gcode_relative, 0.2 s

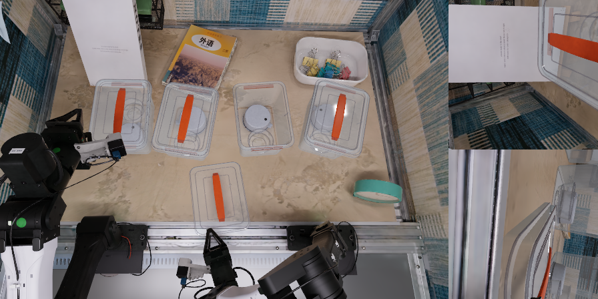R 6 21 35, 86 30 -40, 38 13 92, 14. L 239 307 282, 87 0 -50, -50 0 -87, 62. Camera 1 3 877, 30 -2 -96, 0 -100 3

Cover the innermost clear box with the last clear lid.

T1 G91 G1 X-0.1 Y-0.4 Z0.4 A-0.1 B0.1 C-0.2 S0.0
T2 G91 G1 X0.0 Y0.0 Z0.0 A0.0 B0.0 C0.0 S62.1
